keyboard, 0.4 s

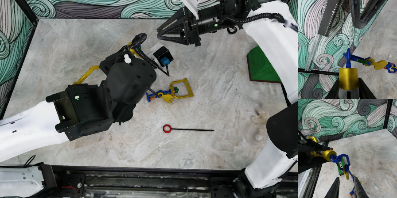R 30 380 369, -95 32 -3, 5 24 97, 22. L -60 391 310, 2 29 96, 47 84 -27, 28. Camera 698, -2 91 42, 100 2 0

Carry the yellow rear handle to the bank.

R> d7 f25 w3 k12 e6 l7 x1 L> a10 f5 k4 e2 l2 x28
